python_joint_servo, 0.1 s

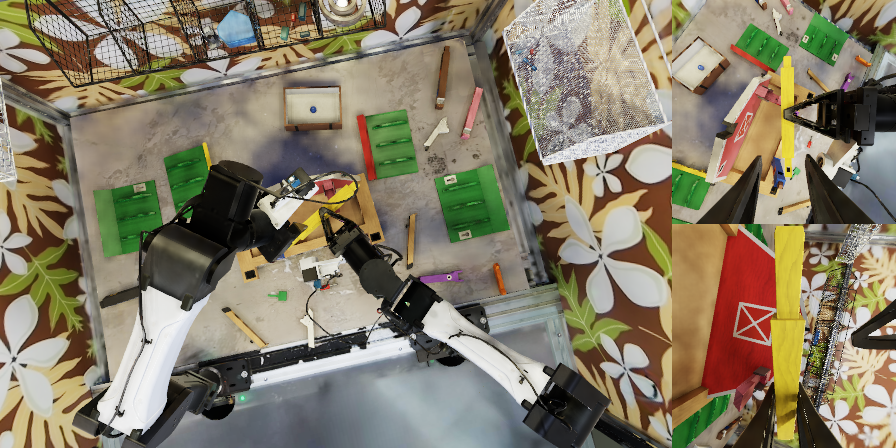R joints 42 72 33 26 15 -94, 323 -67 211, 87 44 -24, 15 23 96, 18. L joints -37 111 125 -78 20 19, 319 -8 276, 11 -51 -85, -88 -45 16, 45. Camera 248 -70 867, 8 -2 -100, -21 -98 0
right.servo_j([0.728, 1.256, 0.571, 0.452, 0.266, -1.638])
right.gripper.move(0.018)
left.servo_j([-0.646, 1.946, 2.174, -1.362, 0.356, 0.325])
left.gripper.move(0.045)

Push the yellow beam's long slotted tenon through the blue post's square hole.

right.servo_j([0.712, 1.245, 0.571, 0.536, 0.269, -1.645])
right.gripper.move(0.000)
left.servo_j([-0.658, 1.961, 2.194, -1.394, 0.355, 0.354])
left.gripper.move(0.046)
